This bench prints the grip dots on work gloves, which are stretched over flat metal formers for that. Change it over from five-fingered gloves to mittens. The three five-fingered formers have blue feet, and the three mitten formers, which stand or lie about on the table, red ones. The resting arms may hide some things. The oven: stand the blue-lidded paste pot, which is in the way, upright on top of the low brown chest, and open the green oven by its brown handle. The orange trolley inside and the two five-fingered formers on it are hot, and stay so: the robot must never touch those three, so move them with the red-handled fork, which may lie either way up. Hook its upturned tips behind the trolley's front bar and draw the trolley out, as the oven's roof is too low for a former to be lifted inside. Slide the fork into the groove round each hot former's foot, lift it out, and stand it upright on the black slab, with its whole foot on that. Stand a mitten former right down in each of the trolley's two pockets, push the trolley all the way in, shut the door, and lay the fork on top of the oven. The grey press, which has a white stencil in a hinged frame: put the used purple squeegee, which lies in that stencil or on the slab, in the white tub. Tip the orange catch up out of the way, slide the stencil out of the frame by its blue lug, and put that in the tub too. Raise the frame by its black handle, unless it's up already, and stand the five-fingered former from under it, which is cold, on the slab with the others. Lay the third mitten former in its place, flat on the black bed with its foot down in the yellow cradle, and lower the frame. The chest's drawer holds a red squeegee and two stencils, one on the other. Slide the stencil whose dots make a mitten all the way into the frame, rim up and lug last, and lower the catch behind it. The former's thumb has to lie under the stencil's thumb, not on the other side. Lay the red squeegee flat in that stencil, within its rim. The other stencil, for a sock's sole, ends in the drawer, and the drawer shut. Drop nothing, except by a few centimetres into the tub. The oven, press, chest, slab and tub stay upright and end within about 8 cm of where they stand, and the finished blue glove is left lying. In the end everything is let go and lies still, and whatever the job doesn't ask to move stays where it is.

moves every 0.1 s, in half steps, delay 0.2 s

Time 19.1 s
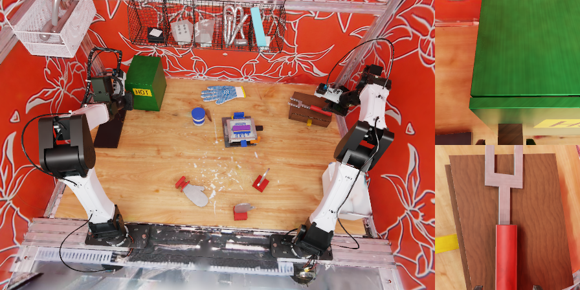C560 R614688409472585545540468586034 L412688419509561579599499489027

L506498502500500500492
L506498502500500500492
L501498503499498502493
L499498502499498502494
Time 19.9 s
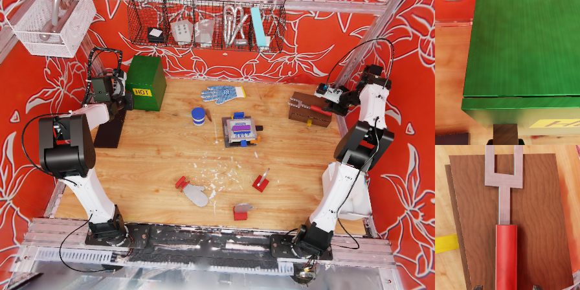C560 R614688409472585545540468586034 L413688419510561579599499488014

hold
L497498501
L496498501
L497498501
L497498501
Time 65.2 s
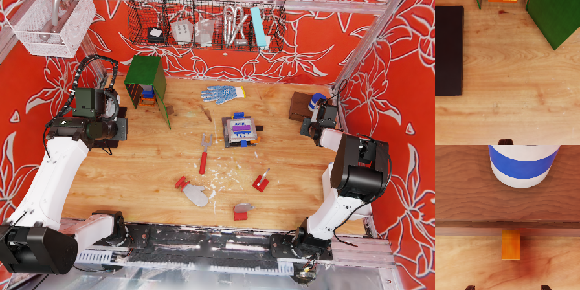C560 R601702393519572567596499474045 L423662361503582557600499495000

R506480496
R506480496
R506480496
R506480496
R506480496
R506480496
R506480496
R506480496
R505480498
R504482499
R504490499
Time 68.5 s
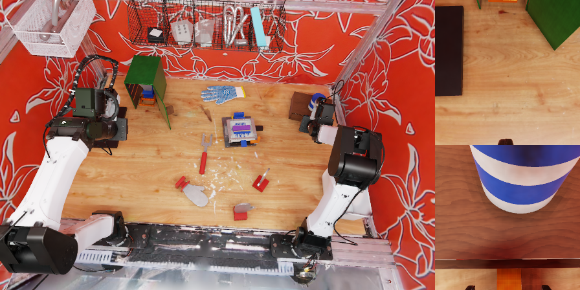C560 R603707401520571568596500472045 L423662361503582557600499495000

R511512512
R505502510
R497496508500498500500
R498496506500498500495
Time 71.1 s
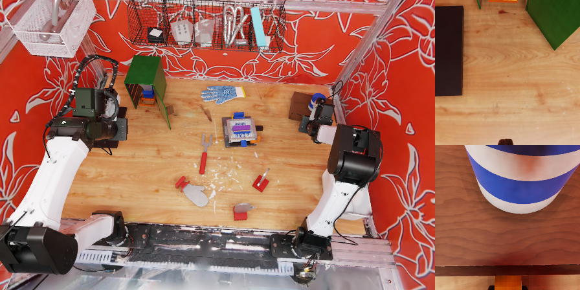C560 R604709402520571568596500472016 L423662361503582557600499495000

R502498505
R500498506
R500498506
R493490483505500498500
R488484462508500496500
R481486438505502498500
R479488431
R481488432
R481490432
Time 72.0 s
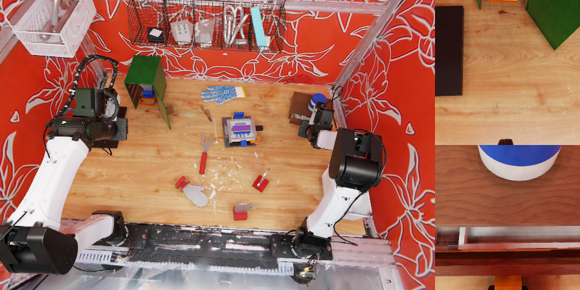C560 R602709395520571568596500472016 L423662361503582557600499495000

R481492432
R484492437
R488492456
R489492464503502497500
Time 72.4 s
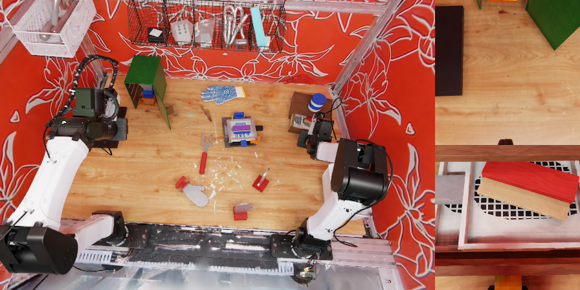C560 R598709383520571568596500472016 L423662361503582557600499495000

R491494470
R492494468
R493494472
R495494477503502499500
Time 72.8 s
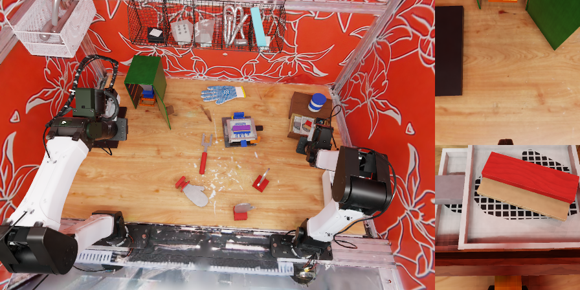C560 R597709377520571568596500472016 L423662361503582557600499495000

R496496480
R496496480
R495496479501500498500
R497496484
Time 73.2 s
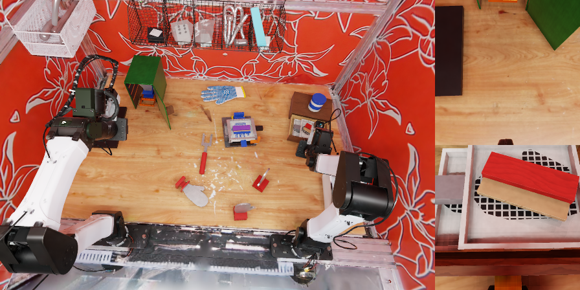C560 R596709373520571568596500472016 L423662361503582557600499495000

R498496489
R499496491
R500500494
R500502494500500500500
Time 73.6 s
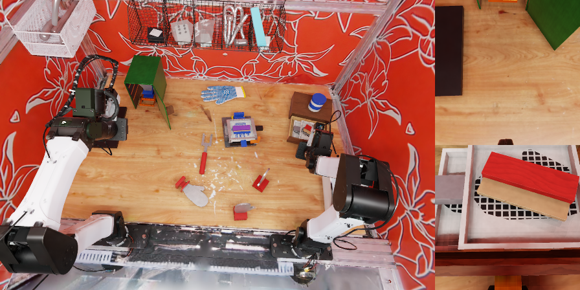C560 R595709372520571568596500472016 L423662361503582557600499495000

R500502494
R500502494
R499502496
R498502495
R498502495
R498502495
R500502494
R500502494
R499502496
R498502495
R498502495
R498502495
R498502495
R498502495500500500528
R499502496500500500528
R501500498500500500518
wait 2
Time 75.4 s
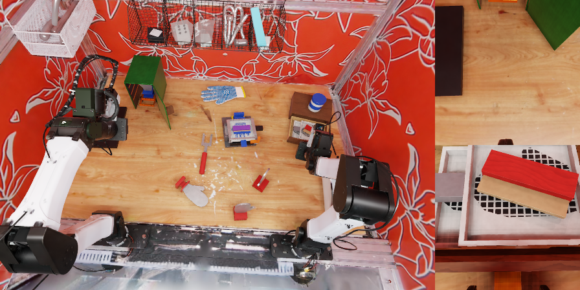C560 R595709371520571568596500472043 L423662361503582557600499495000

hold
R491498470487500502500
R484494442475498504500
R485496440475500506500
R487464447473496505500
R488438454472494507500
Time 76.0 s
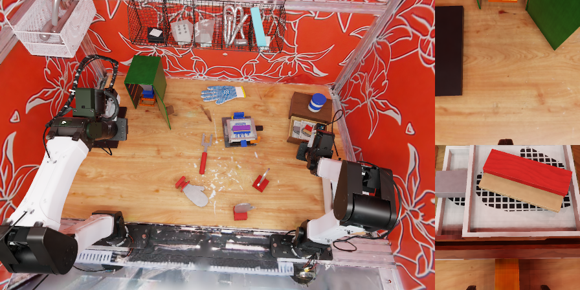C560 R594706369520572566596500472043 L423662361503582557600499495000

R498400487477492505500
R507380515484490503500
R512408525489492502500
R512444521493496502500
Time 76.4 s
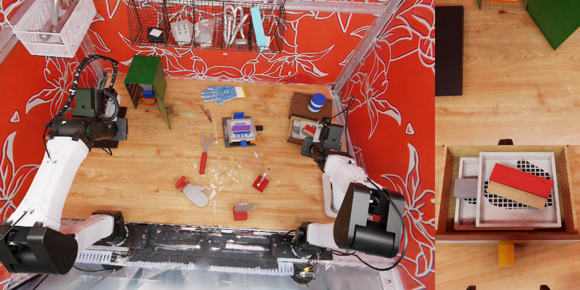C560 R594691367518575563596500473043 L423662361503582557600499495000

R502490505489496502500
R499514497487496502500
R498518495489496502500
R498512499491496501500
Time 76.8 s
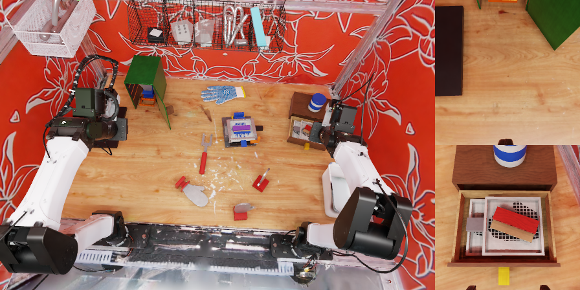C560 R596678372518574565596499473043 L423662361503582557600499495000

R499508502493496502500
R499508502493496502500
R499508502496496501500
R499506504496496501500
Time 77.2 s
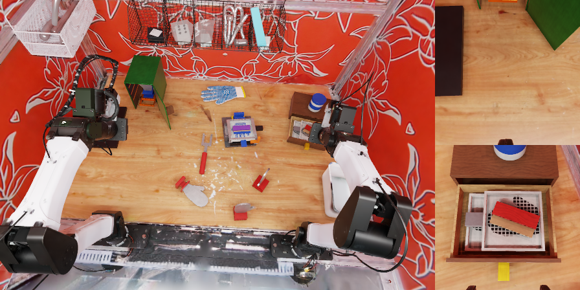C560 R596679371518575564596499474043 L423662361503582557600499495000

R501506504496496501500
R501506504496496501500
R501506504496496501500
R501506504496496501500
R499506504496496501500
R499506502
R499502502
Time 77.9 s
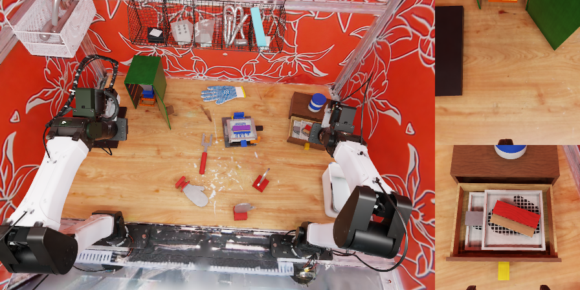C560 R596680371518576563597499474043 L423662361503582557600499495000

hold
hold
R497508497489488496512
R494516492477476492512
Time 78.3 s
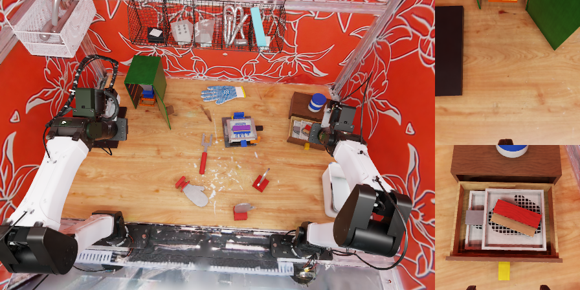C560 R596680371517576563597499475043 L423662361503582557600499495000

R498520499465456486507
R500524506455442482500
R504528512453430484500
R504530512450424487500
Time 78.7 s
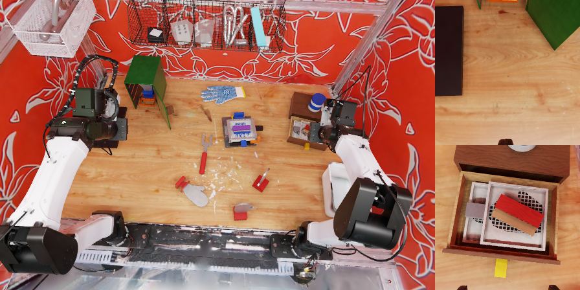C560 R596681372514581557599493487055 L423662361503582557600499495000

R502534505450418491500
R500536500453416496500
R496540492455414501500
R494542485458414506500
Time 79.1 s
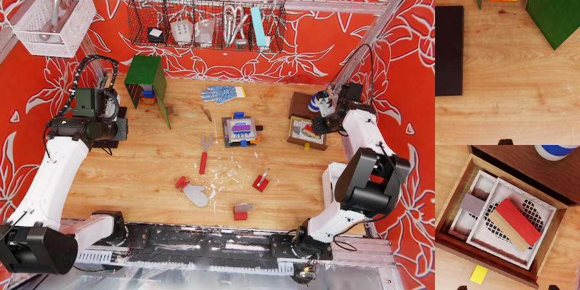C560 R600683379504591542596485523055 L423662361503582557600499495000

R495542484462414512500
R495544484464416517500
R494540481470430519500
R492538480476442519500
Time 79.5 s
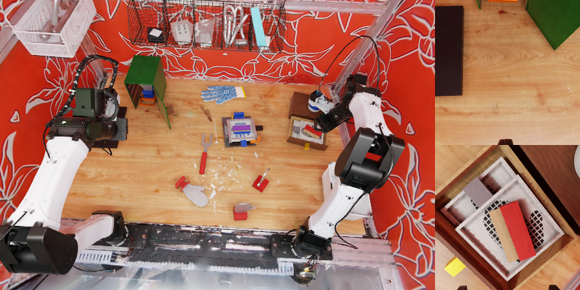C560 R604687384491596526580491560055 L423662361503582557600499495000

R494530487485460514500
R501522503495476507500
R497514501496486505500
R491512495495492507500
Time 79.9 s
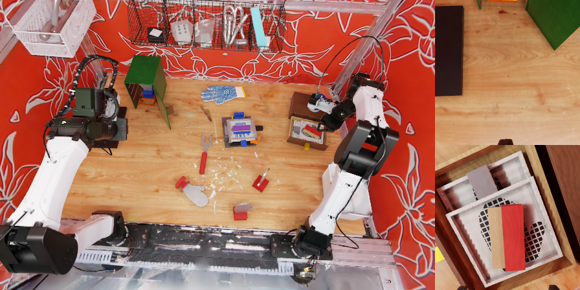C560 R607692387483597517562497578055 L423662361503582557600499495000

R488512492494496506500
R487514487493498508500
R487516487493498508500
R487516487491498507500
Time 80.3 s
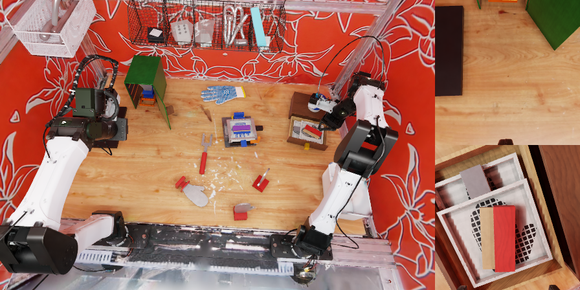C560 R608691388483597518559495581055 L423662361503582557600499495000

R487516487491498507500
R487516487491498507500
R487516487491500507500
R486514487491500507500
R488516485491500507500
R488516485490500509500
R486516487490500509500
R477540492492500510500
R467562497492500512500
R461582497489500513500
R461586495488500515500
R461582495489500513500
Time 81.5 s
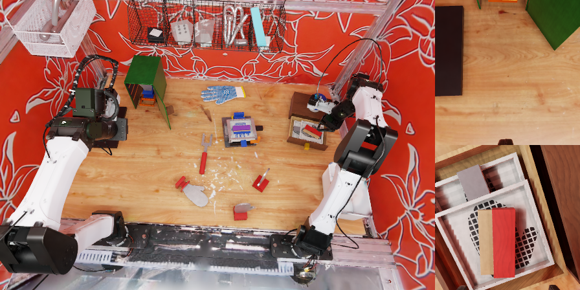C560 R608695388483597518559495581055 L423662361503582557600499495000

R464574494490502511500
R468556493490502509500
R470548490490502511500
R468546483488502511500
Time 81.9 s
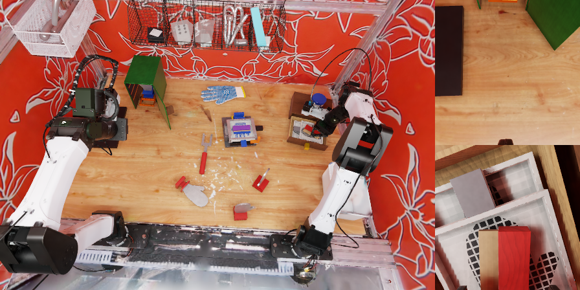C560 R605704389480597516558498581055 L423662361503582557600499495000

R470542477485502512500
R470538477485502512500
R473530480488502511500
R485514488494502506500
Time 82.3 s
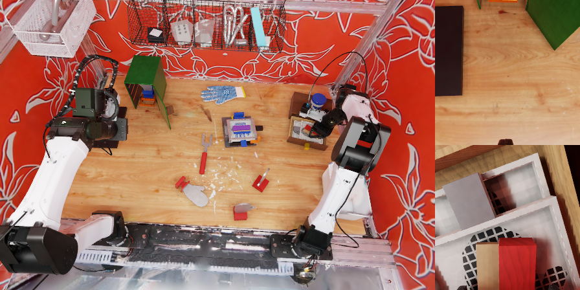C560 R604707389480597516558498581055 L423662361503582557600499495000

R497500497497502501500
R495500496
R494500494
R492502493
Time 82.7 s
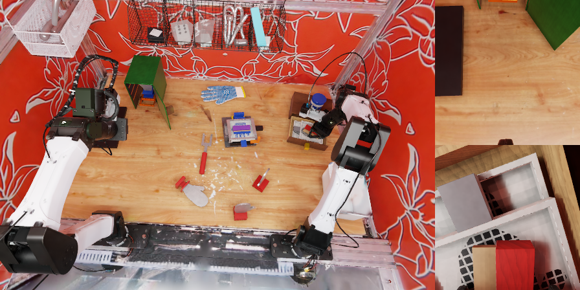C560 R605708390480597517558498581055 L423662361503582557600499495000

R493502491
R493502491
R493502491
R491502490
R491502490
R491502490495500502500
R491502490495500502500
R491502490495500502500
R491502490495500502500
R489502490495500502500
R491502489495500502500
R487504483490502503500
R484508480486502504500
R479510474484502505500
R481510474484502505500
R483510477486502504500
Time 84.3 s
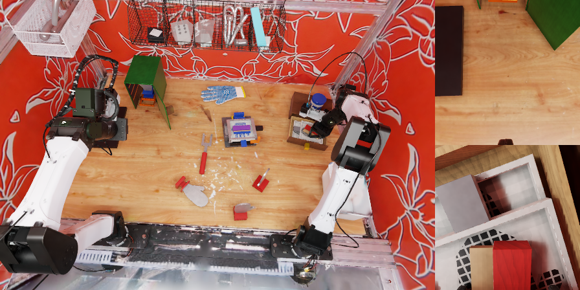C560 R605708390480597517558497581055 L423662361503582557600499495000

R486510480488502504500
R491508489493502502500
R494506492495500502500
R497504497497500501500
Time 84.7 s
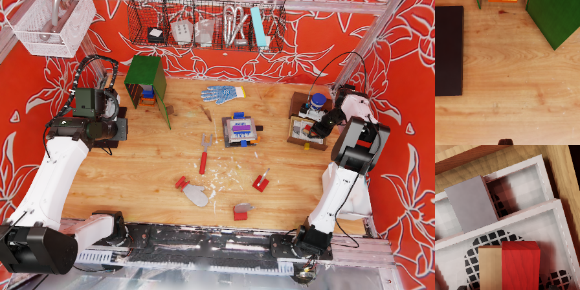C560 R604708389480597516558499581055 L423662361503582557600499495000

R499502497
R497502497498500499492
R497504497497500501492
R496504494497500501484
R496504492496500501484
R494506492496500501484
R493506491496500501484
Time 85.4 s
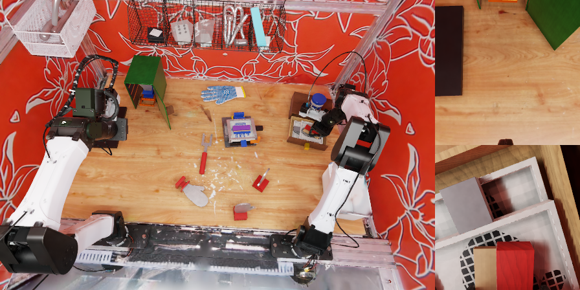C560 R604707390480597517558498581040 L423662361503582557600499495000

R494506492495500502492
R495506490495500502492
R495506490495500502492
R493506489
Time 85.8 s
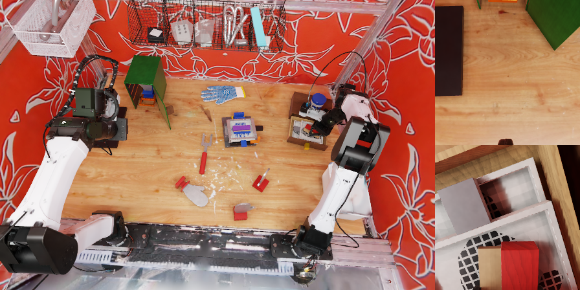C560 R604707390480597517558497581035 L423662361503582557600499495000

R491506490
R491506490
R493506489
R493506489
R493506489
R491506490
R493506491
R493506489
R493506489
R493506491
R491506490
R489490482492500504490
R488474475490500503490
R486448472488504504490
R486424474490506505490
R474398478495516502490
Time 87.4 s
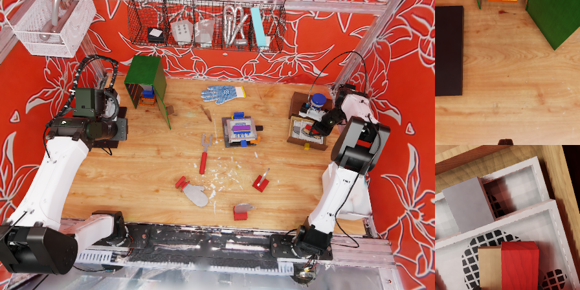C560 R604707389480597516558499581035 L423662361503582557600499495000

R458384475499524502490
R420390468504536501490
R390402470508544501490
R365458462509548503490
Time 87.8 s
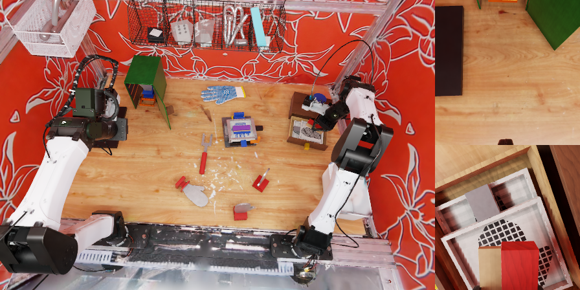C560 R602694389481596518564498577035 L423662361503582557600499495000

R362506469511548504490
R380564469509544505490
R397594475507540505490
R427610479504532501490
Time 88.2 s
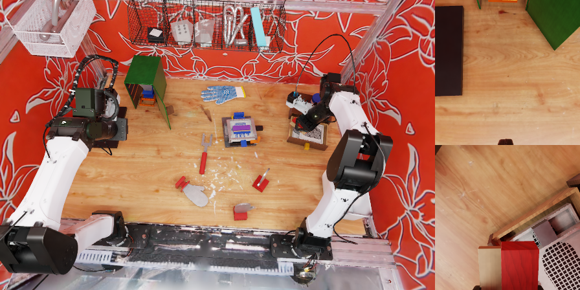C560 R582686382483596524574496567035 L423662361503582557600499495000

R447610482500522500490
R475582493503514499490
R491566497501508498490
R500554494497506497490
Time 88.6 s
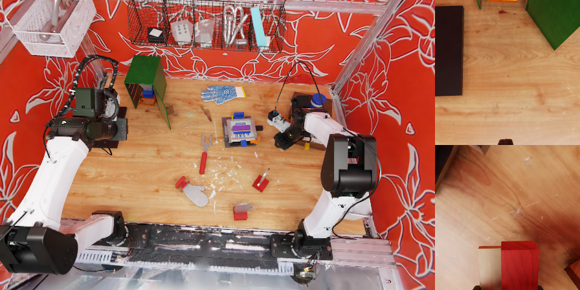C560 R566706373485597521581500558035 L423662361503582557600499495000

R501548485494506498490
R501534485494504498490
R499524485494504498490
R500512494496502499490
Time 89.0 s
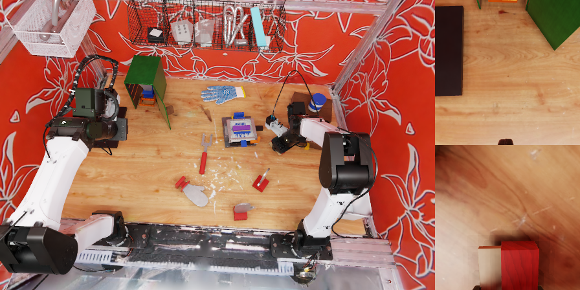C560 R565712373486596522582499557035 L423662361503582557600499495000

R501504496498502499490
R499506496
R499506496
R499506496
R499506496
R499506496
R499506496
R499506496
R499506496
R499506496
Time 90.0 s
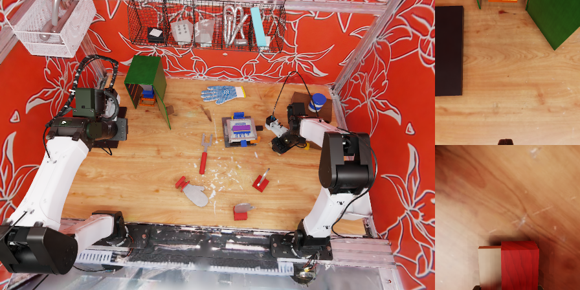C560 R565713373486596523583499556035 L423662361503582557600499495000

R499506496
R499504496
R499504496
R499502496
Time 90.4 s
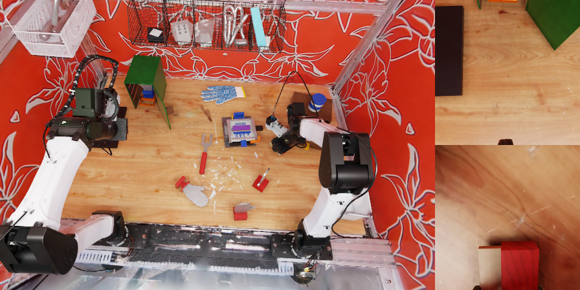C560 R566713373486596523583499555035 L423662361503582557600499495000

R499502497
R499502496
R499502496
R499502497
R499502497
R499502496497498501522
R499502497499498502522
R499502497499498502515
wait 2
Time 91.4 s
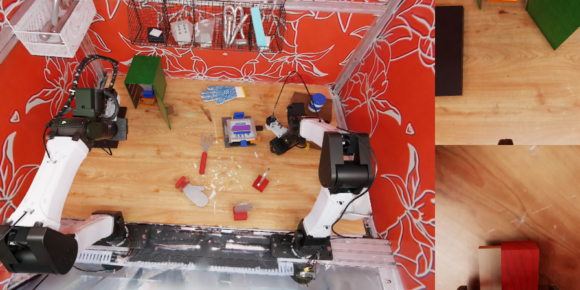C560 R566713373486596522583499555055 L423662361503582557600499495000

R499502497
R503470480496498501500
R507436462491498501500
R506406451489494501500
R505378455493490502500
R479370482497466501500
R450380498497442503500
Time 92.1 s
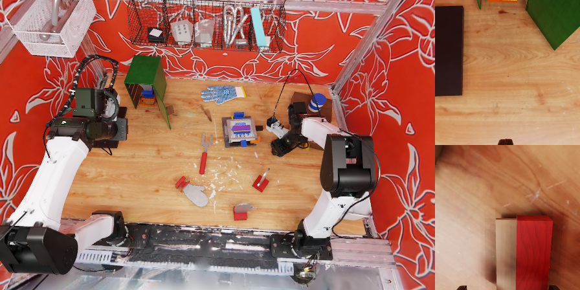C560 R566708368486598517583502556055 L423662361503582557600499495000

R420404511496420505500
R402430513492408506500
R397462509488406504500
R403478507486406504500
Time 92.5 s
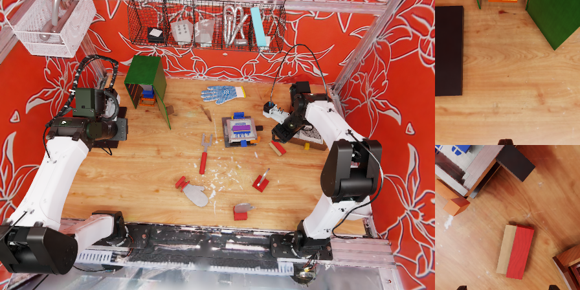C560 R559688374482597519566498575055 L423662361503582557600499495000

R406486508488408504500
R409492513490408505500
R417504514492420504500
R427514509492432504500
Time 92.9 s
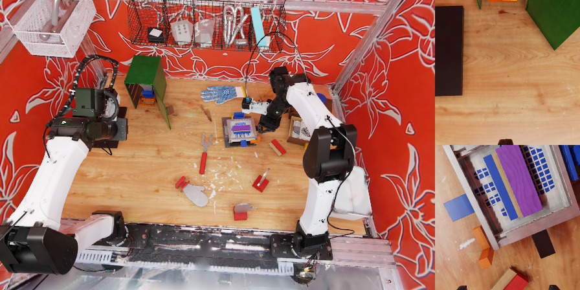C560 R543685382477597507527500596055 L423662361503582557600499495000

R449518508495454502500
R464514513499470504500
R482504502499482504500
R491496495499490504500
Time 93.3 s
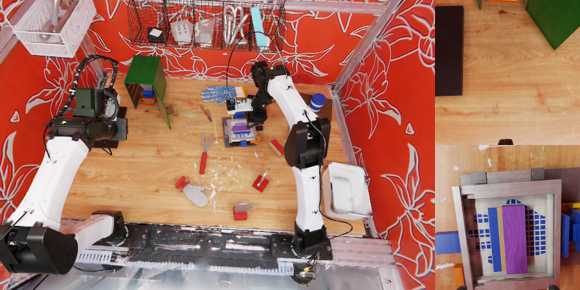C560 R532689388476597500496499600055 L423662361503582557600499495000

R494492487497492503500
R494492487497494503500
R494492485495494502500
R494492485495496502500
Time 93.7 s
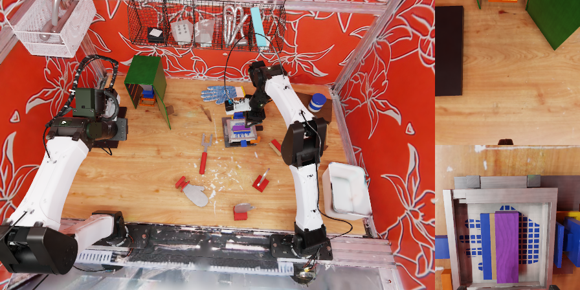C560 R531690390475597500493498600055 L423662361503582557600499495000

R494492487494496504500
R494492487497496503500
R494492487497496503500
R494494487495496502500
R494494487494496504500
R494494487495496502500
R494494487495496502500
R487504494502496507500
R478514501509498510500
R476534496507498509500
R473522497509498510500
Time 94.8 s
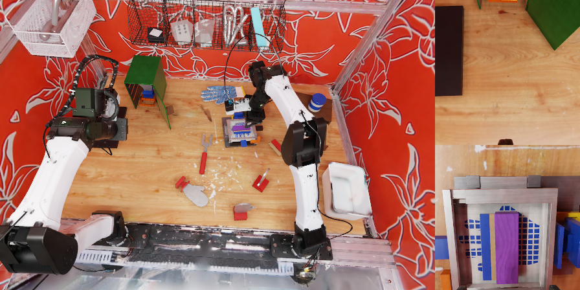C560 R531692390475597500492498600055 L423662361503582557600499495000

R475492506511498510500
R479482505509500510500
R485482499504500508500
R489490490
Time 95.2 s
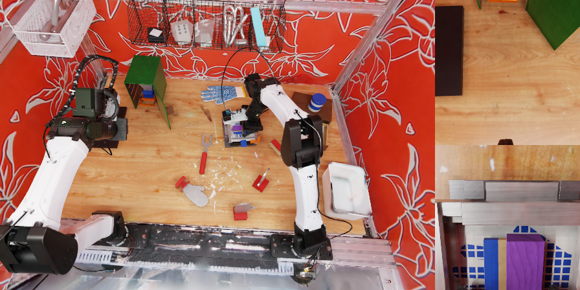C560 R529702388475597498491500600055 L423662361503582557600499495000

R490494486496500505500
R491496484
R489500483494500504500
R489504482492500504500
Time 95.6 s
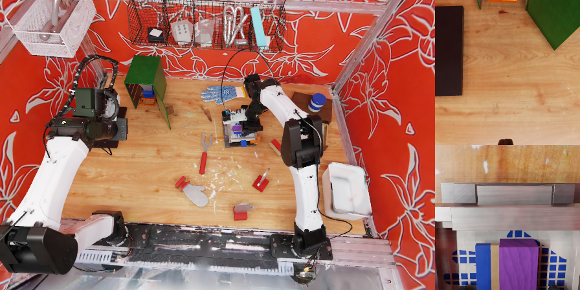C560 R529703389475597499491498600055 L423662361503582557600499495000

R489504482492500504500
R489504482492500504500
R491502489495500502500
R494500494498500499500
R494500494
R494500494
R494500494
R494500494
R494500494
R494500494
R496500494
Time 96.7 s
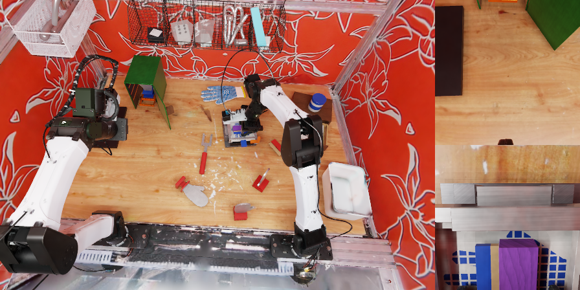C560 R529703389475597500491498600055 L423662361503582557600499495000

R498500495
hold
R508500501
R510500501
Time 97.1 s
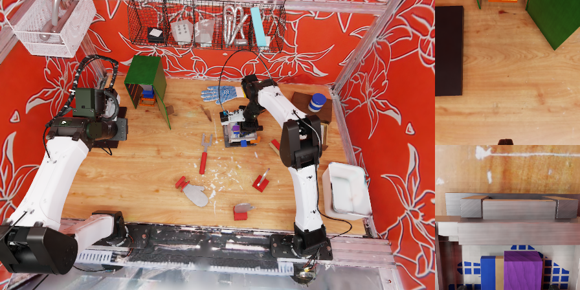C560 R526703388475597499490498599055 L423662361503582557600499495000

R508500501
R508500501
R508500501
R514484507502504505500
R521470512507504509500
R519470511507504509500
R512470508508502507500
R502476507507500505500
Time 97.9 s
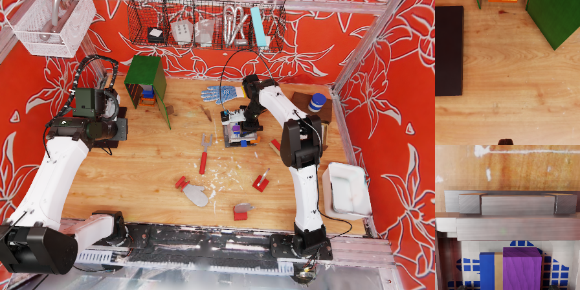C560 R527703388474597499491499600055 L423662361503582557600499495000

R494482504506498502500
R492488504
R493492502504498501500
R493498502
R494500500502498501500
R494500500502498501494
R493500502502498501494
R495500502502498501488
